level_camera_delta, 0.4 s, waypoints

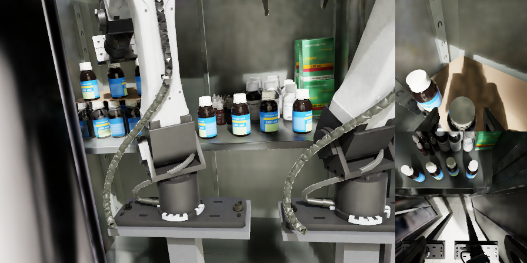R 174 -41 580, 8 89 45, 99 -1 -16, 93. L -233 28 858, -37 35 86, 92 -1 40, 52. Camera 248, -3 29 96, 100 10 0

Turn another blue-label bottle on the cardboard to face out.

R500500500 L490517528498500499497
